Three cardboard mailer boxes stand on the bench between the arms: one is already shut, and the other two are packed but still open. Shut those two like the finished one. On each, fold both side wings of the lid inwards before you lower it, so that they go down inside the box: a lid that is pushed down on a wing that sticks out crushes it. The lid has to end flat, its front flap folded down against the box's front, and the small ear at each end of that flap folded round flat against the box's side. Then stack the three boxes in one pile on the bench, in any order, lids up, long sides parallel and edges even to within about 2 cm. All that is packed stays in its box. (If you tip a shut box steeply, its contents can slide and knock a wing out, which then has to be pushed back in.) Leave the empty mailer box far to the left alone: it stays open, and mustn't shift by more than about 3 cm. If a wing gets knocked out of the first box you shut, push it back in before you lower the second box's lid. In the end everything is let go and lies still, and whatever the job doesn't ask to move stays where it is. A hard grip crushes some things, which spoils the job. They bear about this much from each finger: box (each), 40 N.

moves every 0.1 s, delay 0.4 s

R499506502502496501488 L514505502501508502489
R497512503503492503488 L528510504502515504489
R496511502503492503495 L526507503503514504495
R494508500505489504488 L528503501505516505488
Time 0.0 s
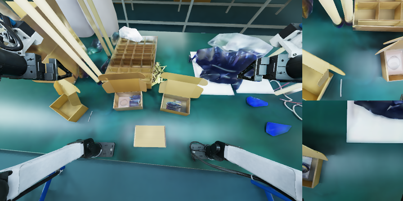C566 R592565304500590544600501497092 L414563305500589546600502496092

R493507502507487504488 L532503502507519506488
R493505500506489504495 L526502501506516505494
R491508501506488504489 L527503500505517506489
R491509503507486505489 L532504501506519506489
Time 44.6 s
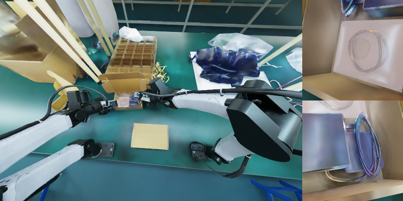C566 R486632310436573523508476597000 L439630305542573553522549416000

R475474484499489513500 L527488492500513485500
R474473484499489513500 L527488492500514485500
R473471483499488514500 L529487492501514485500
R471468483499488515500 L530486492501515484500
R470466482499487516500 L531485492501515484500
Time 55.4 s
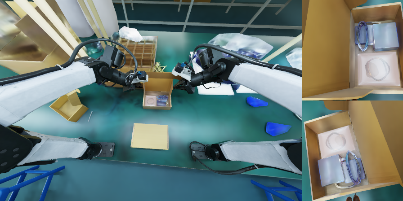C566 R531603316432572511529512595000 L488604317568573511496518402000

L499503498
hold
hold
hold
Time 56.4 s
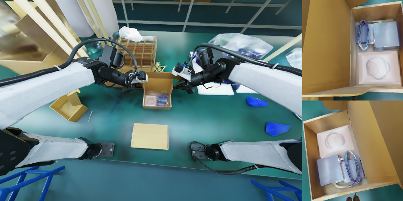C566 R532603315433573511529513595000 L487603317567573512497519402000

R522512537493496508500 L487502488
R515510526496497507500 L491501491
R506507530498497507500 L492501491
R498504534496498507500 L491502490
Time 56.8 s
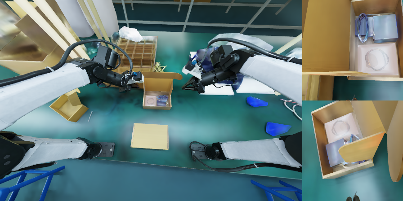C566 R543601315431572504531525592000 L482603316567574513498520402000

R495507543493499508500 L489503488
R496510531493500507500 L491501491
R485506524495500506500 L492502491
R473499518495501506500 L492503489
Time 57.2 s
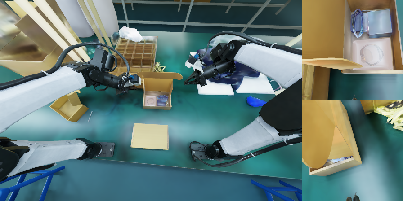C566 R547603325427569497528534590000 L479604313567574513497520402000

R462496518494501506500 L491504487
R470501510492501505500 L494501491
R470503500492502504500 L495501491
R469502493493503503500 L494503490
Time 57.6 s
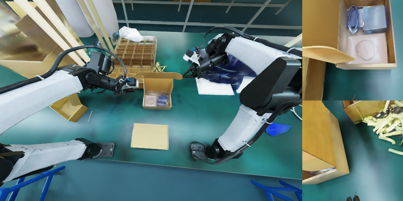C566 R545604336425565493526540588000 L476605311567574513497520402000

R462499488494502502500 L493504488
R469495485494502502500 L495502491
R483488475498502501500 L496503491
R494486465501502501500 L495504489
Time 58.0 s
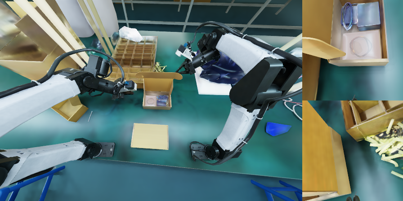C566 R534602340423563491525543587000 L475606307567574513497520402000

R499487459502502500500 L495504488
R500492456505501498500 L496504488
R503500455507500497500 L497504487
R506505460506500496500 L497504488
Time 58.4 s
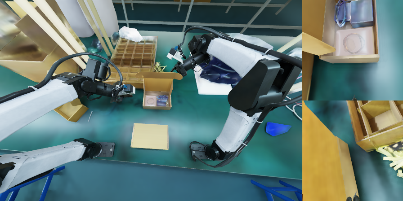C566 R525603334423563489525545586000 L473608304566574512497519402000

R505513462508501495500 L498505488
R503520462511501493500 L500506487
R503522464508501493500 L500506487
R503527468508501493500 L500506486
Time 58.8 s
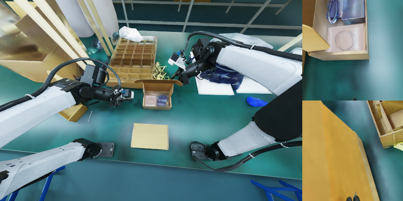C566 R524599321423564495525538589000 L471610299566574512497519402000

R504535472509502493500 L502507484
R505533475505502493500 L503506485
R506537479503503493500 L507506483
R505540485504503495500 L511506481
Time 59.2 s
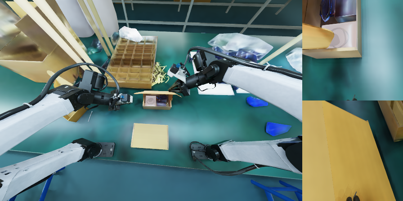C566 R523603309426568505526521594000 L470612295567573513497521402000

R506540486501502496500 L521505484497499500500
R507535488498502496500 L529504491497498501500
R505522493499502497500 L534509498496496501500
R504517493498501498500 L535517502494495503500
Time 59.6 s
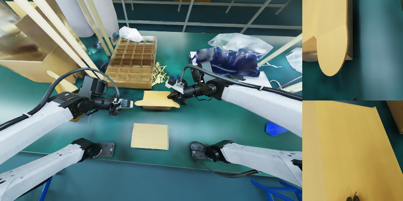C566 R523612304429570511527512595000 L472613290568572513495522403000

R504514494497501498500 L522521502492494504500
R504512494 L510529504493494504500
R504512495 L505531508496495503500
R510503487 L500540505495496504500
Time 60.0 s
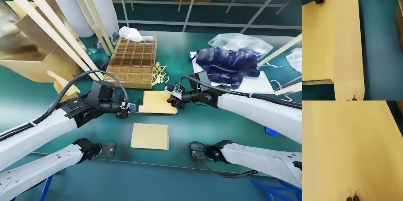C566 R524619302431571513528510595000 L483612287571569513492526404000

R516491479 L498543503495498504500
R521487471 L497534505496498504500
R523486470504500501500 L496527507496499503500
R526494467503499501500 L496522510497499503500
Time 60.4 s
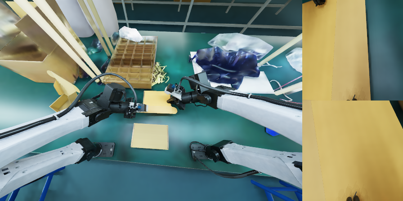C566 R524620300432572512529511595000 L489621289570570514496523403000

R518498476 L496517507498499502500
R513509486502498502500 L497513507
R512518492502498502500 L498509507
R513523492 L498510507
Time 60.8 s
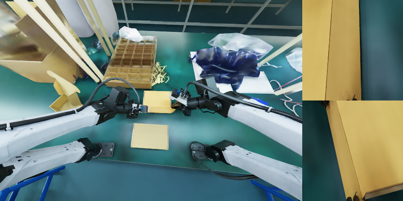C566 R530617290433573512530513594000 L489628290569571513496521402000

R509517494501498501500 L499508507
R505514499501497501500 L500505507
R502513502 L500503507
R502513503 L501502507
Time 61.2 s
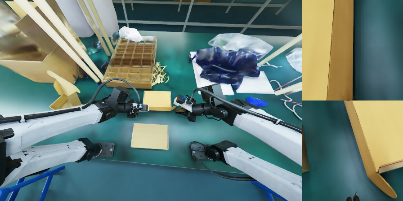C566 R535621285433573513531512594000 L489630292568572513497520402000

R502512502 L501502506
R502510502 L502501506
R502510501 L502501507
R501509501 L502499507
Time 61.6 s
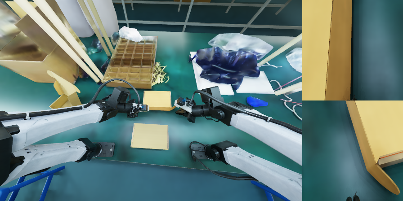C566 R537625286433573513530511595000 L488632292567573513497520402000

R501509500 L503498505
R502506499 L502498502
R502504498 L501499501
R502502498
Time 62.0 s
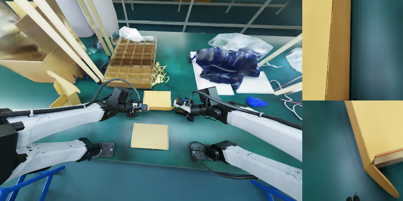C566 R537628287433573513529510595000 L488633293567573512497519402000

R501502498
R501502498
R501502498
R501502498
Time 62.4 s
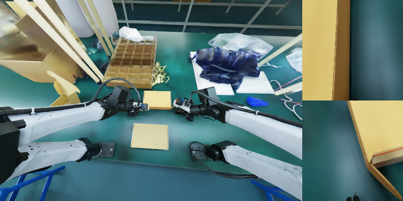C566 R537629288433573512529511595000 L488632293568573512496520402000

hold
hold
hold
hold
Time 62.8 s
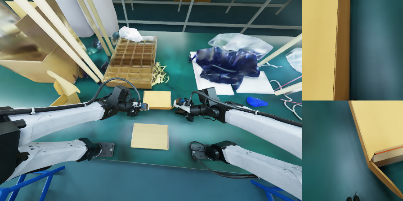C566 R537630287433573512529511595000 L488632294568573512496520402000

R503500507 L489498499
R506501514 L477496497
R506499520 L471495502
R503494525 L473493506
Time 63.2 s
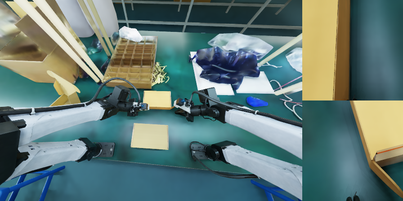C566 R537630287432572512528511595000 L488632294568573512496520402000

R497492528503499501500 L487496510501503500500
R494493530 L501495516502504499500
R487493527 L515495517502504499500
R481493524 L518500512
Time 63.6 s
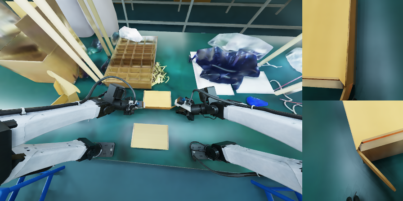C566 R539632291432573511529513595000 L480632296566574513500518402000

R478493518 L520501505
R477493513 L522500501
R485494509 L514500499
R492494509 L506501499
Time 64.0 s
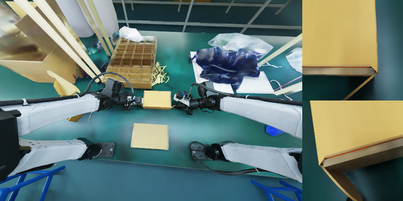C566 R538632297432572511529512595000 L481630302567573513498520402000

R509495509 L490501500
R521495510 L477501502
R509495519 L490501510
R490492528504499500500 L508498515
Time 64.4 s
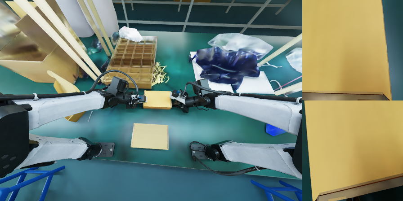C566 R533631300431572510527512595000 L486630304568572512496520402000

R484492524503498500500 L516498511
R483493515 L516501501
R483494509 L516502496
R485495507 L514501496
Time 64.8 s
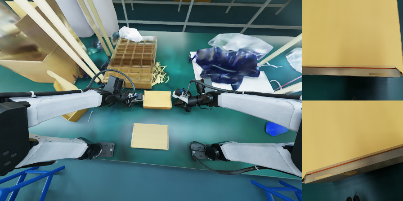C566 R537631302432573511530514594000 L482630307567573513499519402000

R489495507 L510501498
R488494505501500502500 L510500495498501498500
R486493503501498504500 L512498493498503496500
R484488501501496507500 L515492491499506494500
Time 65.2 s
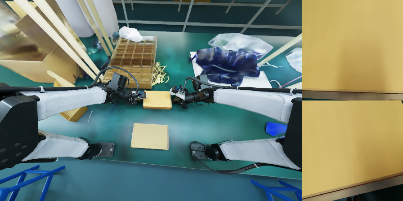C566 R533631305432572511528512595000 L486630309568573512496520402000

R481483499501494509500 L518487490499507491500
R478478498501493512500 L522481489500509489500
R475472498502491514500 L525475488500511487500
R476473498502492514500 L525476488500511487500
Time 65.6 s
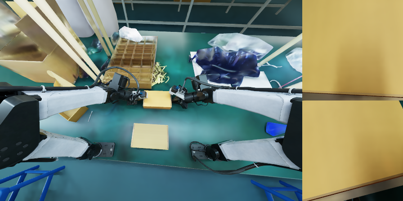C566 R533631306432573512529512595000 L486630310567573513497520402000

R476473499502492513500 L525476488500510487500
R476474499502492513500 L524477488500510488500
R476474499502492512500 L524478488500510489500
R476474498502492512500 L524478488500510489500
R476474499502492512500 L525478488500510489500
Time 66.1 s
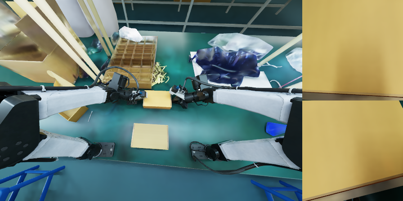C566 R533631306432572512529512595000 L486630310568572513497520402000

R476474499502492512500 L524478488500510489500
R476474499502492512500 L524478488500510489500
R476474500503492512500 L524478487500510489500
R476474500503492512500 L524479487500510489500
R473468499503492514500 L528471488501513487500
R470463498504492516500 L532464489501516485500
R471458498504492516500 L532459488501515485500
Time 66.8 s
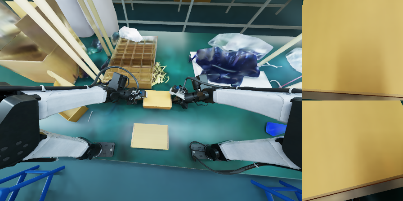C566 R533631306431572511529513595000 L486629310568572513497520402000

R471453497504492516500 L531459484500514485500
R471439495504492516500 L529452477499514486500
R471427495505492516500 L527442474499514487500
R470432500507492516500 L527446477501513487500
R470426497508492515500 L525439474502512487500
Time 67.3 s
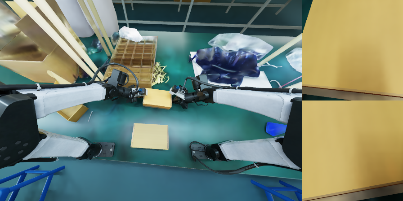C566 R533631305431572511529514595000 L487626313569571513496521402000

R470419488505492515500 L522434465500512488500
R470427490506492515500 L523442467500512488500
R470426485508493514500 L521441463502510488500
R470428473505492513500 L518445452499510489500
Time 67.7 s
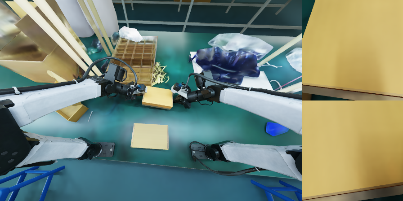C566 R533621303431571509529516594000 L487616311570570510495519402000

R471436476505492513500 L519454455498510490500
R471440476507493513500 L517458455499510490500
R472447469504493512500 L515467449497509491500
R472449463503493512500 L514470445496509491500
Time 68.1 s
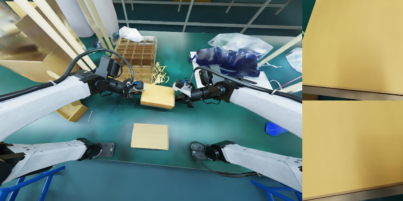C566 R532610299430571509529516594000 L486605306571570510494520402000

R472453458503493512500 L512475440496509491500
R472462452501493512500 L509486434493509493500
R474468451499493511500 L509494433491510493500
R475471451499493511500 L508497433491509493500
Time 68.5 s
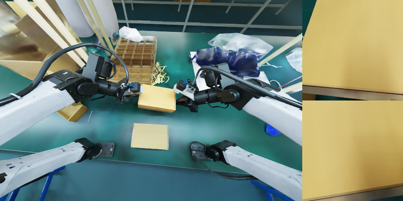C566 R530601292431572510528513595000 L484595299571569513495523403000

R475474451499494511500 L507500433491509494500
R476475452498495511500 L507502435491509494500
R477476454498496511500 L506503438491508494500
R478477459498497511500 L506505442491508494500
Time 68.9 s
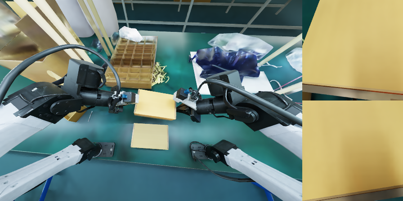C566 R527597280432572512528510596000 L482589287571569516497527404000

R479478463498497511500 L506506447490508495500
R480476470499499511500 L506505454490507495500
R481474482500499512500 L507506465490506495500
R482473486500500512500 L506506468491506495500
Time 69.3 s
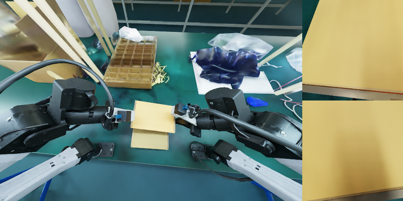C566 R525597266433573511526510596000 L479589272571569517497528404000

R482473488501499512500 L506506469492506496500
R482473487502499513500 L506506469492506496500
R482472489502499513500 L506506471492506497500
R482471490502499513500 L505508473492506497500
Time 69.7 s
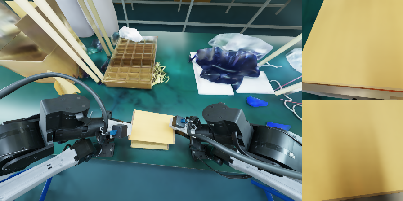C566 R524599258434575509526512596000 L478590264572568516497526404000

R482471491502500513500 L504508474493506497500
R482470491502500513500 L504508474493506497500
R482470492503500513500 L504508475493506498500
R483470496503500513500 L505507479493506498500
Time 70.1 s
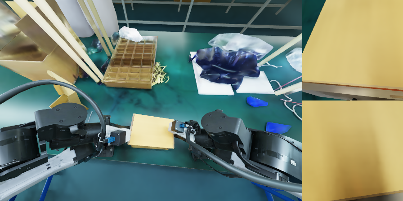C566 R523600254435575508526512596000 L478590260572568516497526403000

R484469499503500514500 L506507482493506498500
R484468501503500514500 L506507484493506498500
R484468501503499514500 L506507484494506498500
R484468501503499513500 L506507484494506498500
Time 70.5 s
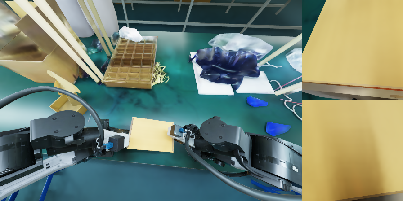C566 R523601251435576508526512596000 L477591257572567516497526403000

R484468501503499513500 L506507484494506498500
R484468501503499514500 L506507484494506498500
R484468501503499514500 L506506484494506498500
R484471501503498512500 L505510483495505497500
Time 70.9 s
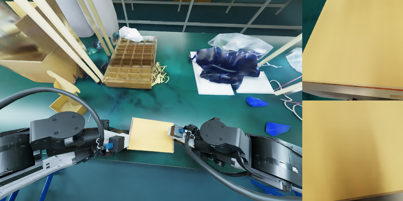C566 R523601251435576508527512596000 L477591257572568516498525403000

R483474502503496511500 L504514483496503496500
R483477503502494511500 L503518483496501496500
R482478502502492511500 L503520485496500496500
R482479500502493512500 L504518488496500496500
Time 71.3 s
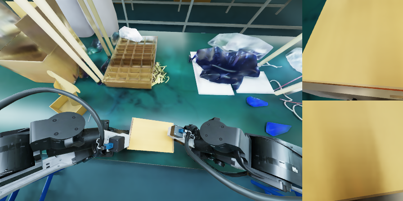C566 R523601251435576508527512596000 L477591256572568516498525403000

R483479497503493512500 L505516490496501496500
R483480495502494512500 L507513492497502495500
R484481495502494511500 L508510492497503495500
R486483495501495511500 L508507492497504495500
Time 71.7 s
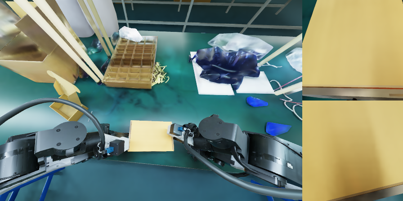C566 R523602252436576508526512596000 L476596254572567518500525403000

R487486495501496510500 L508505492497505495500
R491490494501498508500 L506503494497505497500
R496494495501501506500 L504501495497506499500
R500497495501503504500 L501501497497506502500
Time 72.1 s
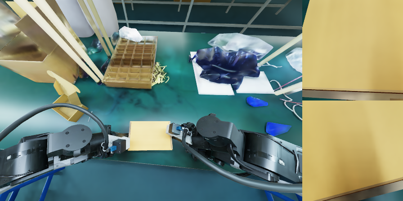C566 R522603253435576508525512596000 L475601254570569519502524403000

R504501495501505502500 L498500499497506505500
R510499496500505501500 L493498498498505504500
R515497500501505501500 L487497497499504502500
R521490501501505497518 L482492493501503503518
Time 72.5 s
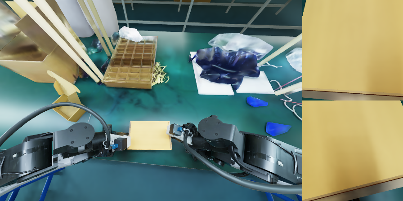C566 R522604253433573510525510596000 L475603255570569518502523403000

R523484501501505493518 L480485490502502504518
R520469505503505491540 L481474495503501508540
R516457510505504490538 L480469503504498512538
R513458513506504488540 L484469508504497515540
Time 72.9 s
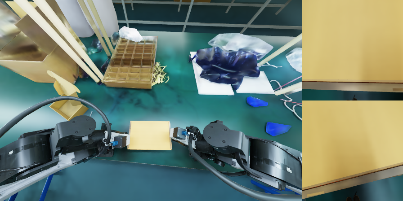C566 R525604250432573509526512596003 L472603255565575513499519402003

R511461513506504487540 L486474509505496516540
R506472512506504492527 L491485508505497511527
R502482510506503498509 L494494507505497506510
R503490507506502500500 L494501505503497504500
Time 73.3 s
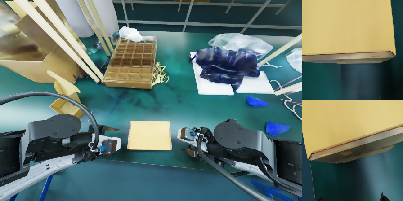C566 R533597248443582508530511595057 L465594252558581512497517402058

R503491505505502500500 L494502503502498503500
R503491505505501500500 L495502502501498503500
R502491504504501501500 L496502502501498503500
R501492503503501501500 L497501502
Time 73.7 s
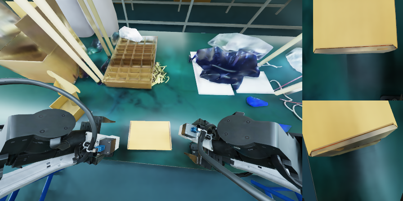C566 R534591250452587510533507594090 L463589254550585515495520402092

R501495501 L498501501
R501497501
hold
hold
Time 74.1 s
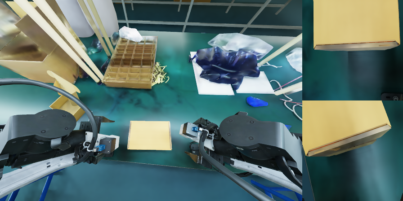C566 R535590251452587513534505594090 L462589254548586516496520402092

hold
hold
hold
hold
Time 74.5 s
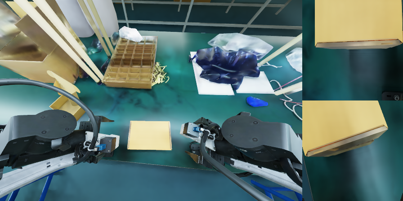C566 R535589252452587514534504594090 L462589254547587517497521402092

hold
hold
hold
hold
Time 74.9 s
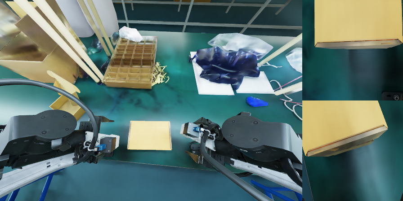C566 R535589252452587514534504594090 L462589254547587517497521402092

hold
hold
hold
hold
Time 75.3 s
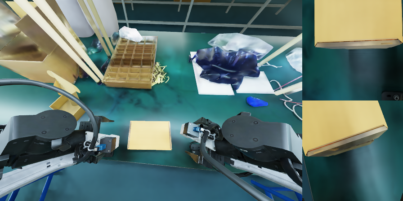C566 R535589252452587514534504594090 L462589254547587517497521402092

done
